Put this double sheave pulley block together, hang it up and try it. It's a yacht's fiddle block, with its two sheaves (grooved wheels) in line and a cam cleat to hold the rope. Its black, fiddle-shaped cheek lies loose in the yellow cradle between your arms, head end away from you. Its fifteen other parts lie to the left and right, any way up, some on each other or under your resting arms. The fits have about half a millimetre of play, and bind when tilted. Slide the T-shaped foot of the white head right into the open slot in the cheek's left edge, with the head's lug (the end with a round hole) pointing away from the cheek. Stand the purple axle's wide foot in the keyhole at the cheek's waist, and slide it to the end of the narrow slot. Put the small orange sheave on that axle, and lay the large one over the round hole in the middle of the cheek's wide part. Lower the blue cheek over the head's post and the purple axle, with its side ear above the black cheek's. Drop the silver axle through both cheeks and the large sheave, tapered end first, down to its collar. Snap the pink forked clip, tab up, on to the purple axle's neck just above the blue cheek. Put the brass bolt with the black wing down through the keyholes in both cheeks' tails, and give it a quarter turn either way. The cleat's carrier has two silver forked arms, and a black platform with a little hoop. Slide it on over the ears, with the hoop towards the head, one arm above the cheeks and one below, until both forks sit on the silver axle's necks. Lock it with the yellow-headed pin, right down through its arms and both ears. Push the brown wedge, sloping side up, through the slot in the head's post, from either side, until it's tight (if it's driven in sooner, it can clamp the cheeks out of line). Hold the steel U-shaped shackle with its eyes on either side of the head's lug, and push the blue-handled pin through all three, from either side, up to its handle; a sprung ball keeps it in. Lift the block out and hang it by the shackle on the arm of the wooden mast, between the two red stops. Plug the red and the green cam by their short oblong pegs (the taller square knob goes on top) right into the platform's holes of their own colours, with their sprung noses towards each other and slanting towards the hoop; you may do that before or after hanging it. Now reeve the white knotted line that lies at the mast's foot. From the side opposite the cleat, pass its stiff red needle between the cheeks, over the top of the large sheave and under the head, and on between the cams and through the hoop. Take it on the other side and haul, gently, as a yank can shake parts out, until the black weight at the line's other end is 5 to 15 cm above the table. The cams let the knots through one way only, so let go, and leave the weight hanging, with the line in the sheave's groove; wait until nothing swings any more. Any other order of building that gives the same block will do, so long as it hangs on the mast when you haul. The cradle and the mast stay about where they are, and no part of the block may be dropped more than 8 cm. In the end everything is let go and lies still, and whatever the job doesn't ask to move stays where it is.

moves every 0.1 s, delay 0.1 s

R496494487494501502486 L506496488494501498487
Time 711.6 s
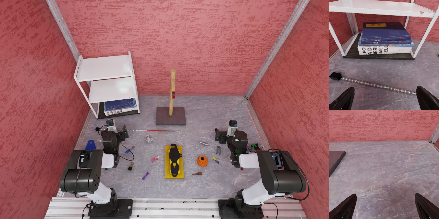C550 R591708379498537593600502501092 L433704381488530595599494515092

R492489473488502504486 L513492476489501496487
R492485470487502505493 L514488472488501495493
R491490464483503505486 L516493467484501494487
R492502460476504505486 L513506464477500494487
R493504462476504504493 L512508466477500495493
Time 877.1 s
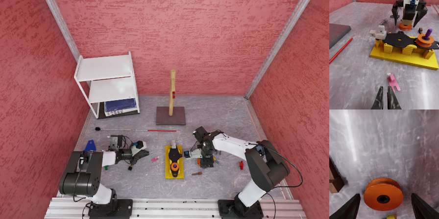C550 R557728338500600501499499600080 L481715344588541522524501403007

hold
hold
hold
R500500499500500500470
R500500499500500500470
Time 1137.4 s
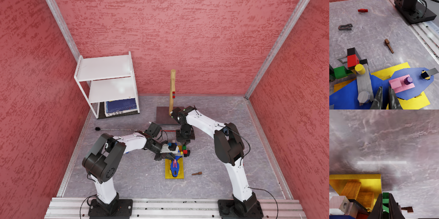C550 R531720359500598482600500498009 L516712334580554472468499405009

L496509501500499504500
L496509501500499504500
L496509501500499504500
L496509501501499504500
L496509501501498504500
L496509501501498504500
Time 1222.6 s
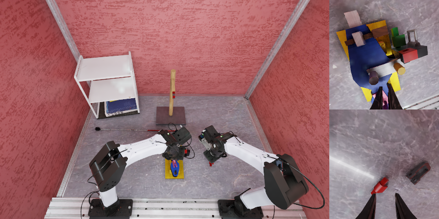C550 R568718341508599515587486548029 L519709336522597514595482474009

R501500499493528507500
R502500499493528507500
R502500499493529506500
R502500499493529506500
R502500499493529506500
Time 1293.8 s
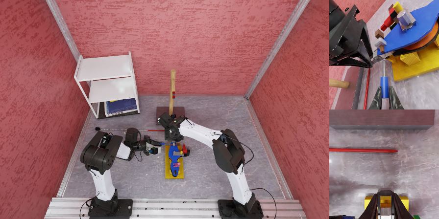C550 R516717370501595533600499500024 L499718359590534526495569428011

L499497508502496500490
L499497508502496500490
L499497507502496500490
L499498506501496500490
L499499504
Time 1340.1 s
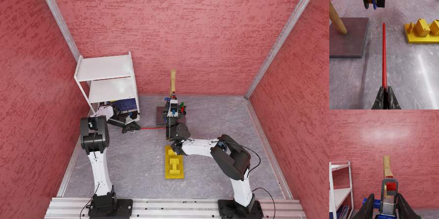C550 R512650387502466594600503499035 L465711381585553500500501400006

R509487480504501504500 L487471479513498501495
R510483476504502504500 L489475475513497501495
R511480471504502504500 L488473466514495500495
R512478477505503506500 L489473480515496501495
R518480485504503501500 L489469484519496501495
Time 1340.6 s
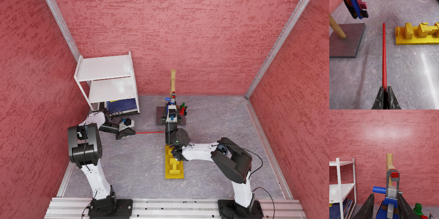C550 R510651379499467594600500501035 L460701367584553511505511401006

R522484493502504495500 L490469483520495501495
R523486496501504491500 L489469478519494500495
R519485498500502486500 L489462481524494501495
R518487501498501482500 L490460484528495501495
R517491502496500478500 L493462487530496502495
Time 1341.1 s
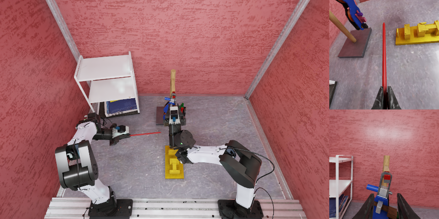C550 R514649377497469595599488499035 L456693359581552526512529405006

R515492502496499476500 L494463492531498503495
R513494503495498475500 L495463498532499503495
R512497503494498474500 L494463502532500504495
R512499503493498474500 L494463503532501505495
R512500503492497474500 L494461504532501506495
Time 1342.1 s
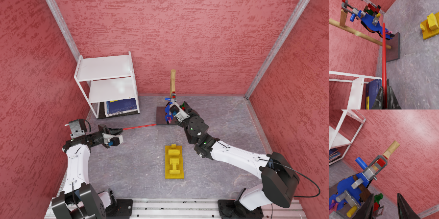C550 R524652380480505598570431517035 L451670356574531559507584447006

R513496504491495479500 L498464523532508509495
R514497502491495480500 L500470534530511509495
R514497501491494482500 L500473543529512509495
R512494500493495486500 L501474540527511508495
R511493500494495488500 L501474540526509508495
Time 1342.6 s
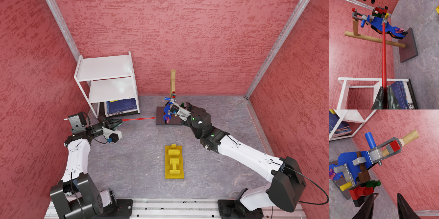C550 R529657380478528594548419535035 L450666369579521558497595469006

R510493501494495488500 L502473541526509508495
R510491502495495490500 L502474539523508507495
R511491503494495490488 L502477536522507506495
R510493504493495490488 L503478529520506506495
R508494505493495490493 L503478525518506505495
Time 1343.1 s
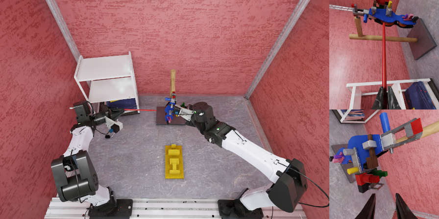C550 R534659379479544587532419549024 L451665383583516554491599486006

R507499506492495490500 L507480518515504504495
R507505506491495490500 L510482511513503503495
R507506506491495490500 L512484507511502503495
R505502506494496493500 L509487506508501502495
R504499506495496495500 L503490505506499502495
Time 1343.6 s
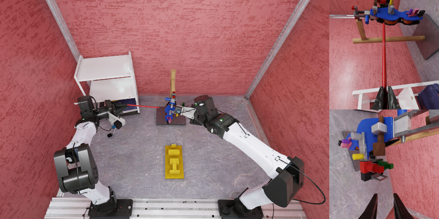C550 R537661380481558579520423561024 L455662386585513551488599495006

R504498507495496495500 L500491505505498502495
R504497509495496495500 L498492505505498501495
R505498509494496495500 L498492505505498501495
R504499507496496496500 L499492505505499501495
R502497507498497498500 L499494504504499501495
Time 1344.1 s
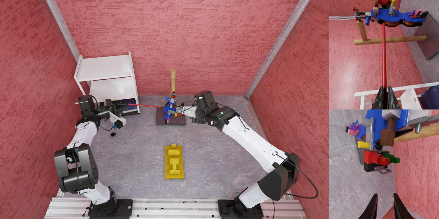C550 R539664380483569570511430571024 L456661387585512551488599497006

R499495506 L499495503503499501495
R497492509503499501500 L499496503
R497491510504500502500 L499497502
R497490511505500502500 L500498501
R497490510505500502500 L500498501
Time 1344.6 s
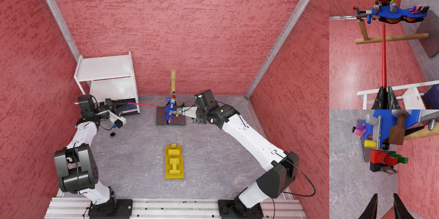C550 R540665379484572568508433573024 L455660388585511552487599499006

R498491509504500502500
R498493507504500502500
R498496504
R499499502
hold
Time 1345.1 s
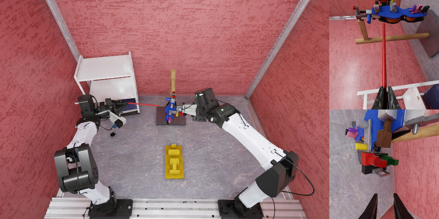C550 R539662382482568571510430570024 L455660388585511552487599499006

R500502498
R501503498
R501503498
R501503498
R501503498
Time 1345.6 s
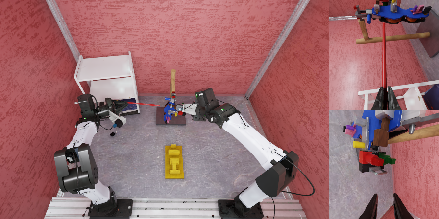C550 R539662382482568571510429570024 L455660388585511552487599500006

R501503498
R501502498
hold
hold
hold
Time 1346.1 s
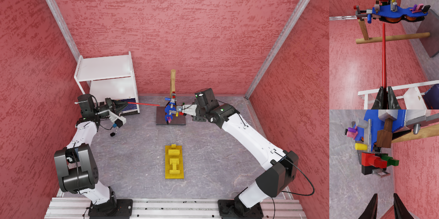C550 R539663382482568571510430570024 L455660388585511552487599500006

hold
hold
hold
hold
hold
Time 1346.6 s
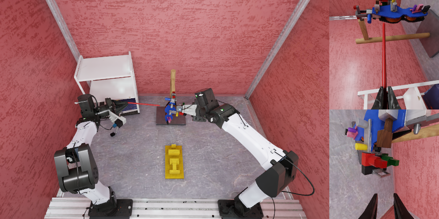C550 R539663382482568571509430571024 L455660388585511552487599499006

hold
hold
hold
hold
hold
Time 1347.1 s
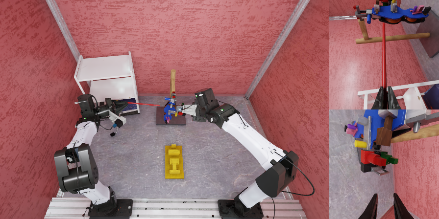C550 R539663382482568571510430570024 L455660388585511552487599499006

hold
hold
hold
hold
hold
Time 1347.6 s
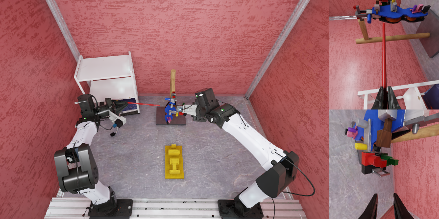C550 R539662381482568571510430570024 L455660388585511552487599499006

hold
hold
hold
hold
hold
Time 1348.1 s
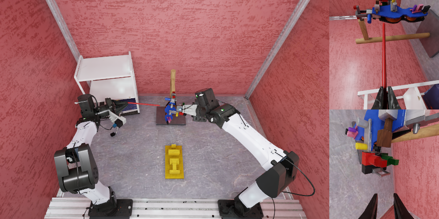C550 R539662381482568571510430571024 L455660388585511552487599499006

hold
hold
hold
hold
hold
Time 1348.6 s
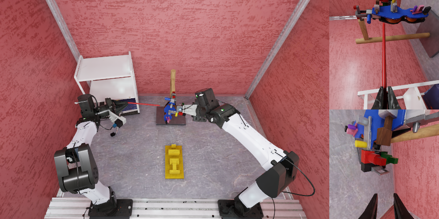C550 R539662381482568571510430571024 L455660388585511552487599499006

hold
hold
hold
hold
hold
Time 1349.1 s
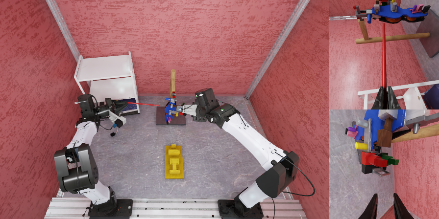C550 R539662381482568571510430571024 L455660388585511552487599499006

hold
hold
hold
hold
hold
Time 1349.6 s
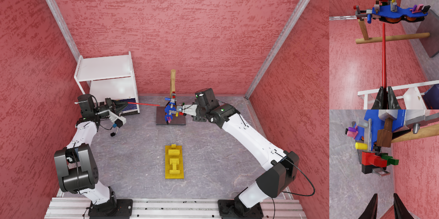C550 R539662381482568571510430571024 L455660388585511552487599499006

hold
hold
hold
hold
hold
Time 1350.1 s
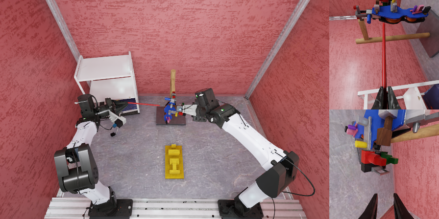C550 R539662381482568571510430571024 L455660388585511552487599499006

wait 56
L501500502502501500495
L502500505504502500495
L504499507505504500495
L505498508506505500495
L506495508507506500495
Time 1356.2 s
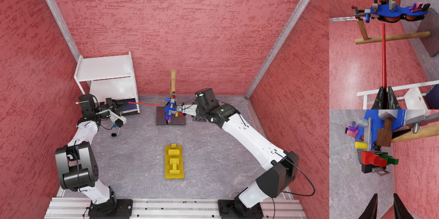C550 R539662381482568571510430571024 L456661390586510550487599503006

L506494507507506500495
L506494506507506500495
L506494506507506500495
L505495506507505499495
L506495506507505499495
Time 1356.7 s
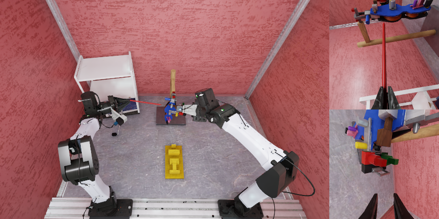C550 R539662381482568571510430571024 L457660393589507546487599511006

L505496506506505499495
L505495507507506500495
L505494507507506500495
L505494507507505500495
L506496507506505500495
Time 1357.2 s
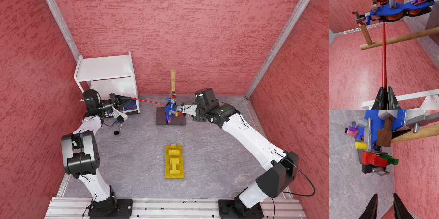C550 R539662381482568571510430571024 L459660396591503540488597519006

L505496507506505500495
L504496505504503500495
L502497502502502499495
L501497500
hold
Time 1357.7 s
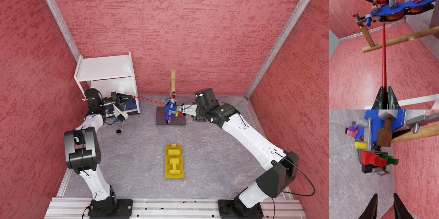C550 R539662381482568571510430571024 L461659398593500536490596526006

hold
hold
L500502501
L500502501
hold
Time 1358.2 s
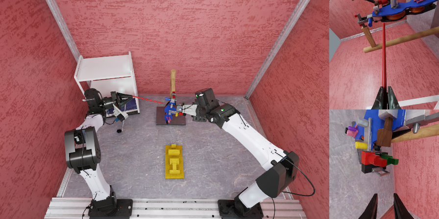C550 R539662381482568571510430571024 L461658398594500535490596526006

hold
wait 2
L502502500
L504503500
L506504500
L506505499
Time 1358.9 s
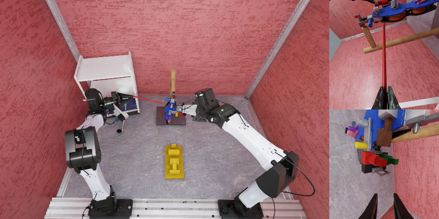C550 R539662381482568571510430571024 L462658398594500535491596526006

L503505500
L501505500
L505504500
L511505498
L515505497
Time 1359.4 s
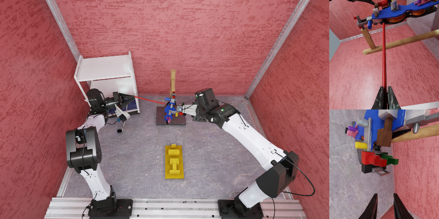C550 R539662381482568571510430571024 L464660398594500534491596525006

L516503497
L515500497
L515498496503498501495
L515496495503498501495
L515494494504498501495
